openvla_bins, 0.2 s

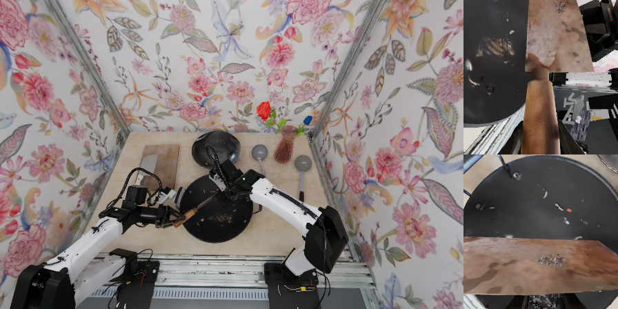R -33 176 791, -35 39 85, 71 -49 51, 30. L -190 244 736, 96 19 23, 29 -52 -80, 33. Camera 875, 1 -64 -77

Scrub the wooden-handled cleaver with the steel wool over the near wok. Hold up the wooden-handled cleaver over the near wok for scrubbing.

145 120 143 126 133 131 0 122 128 124 130 128 126 0
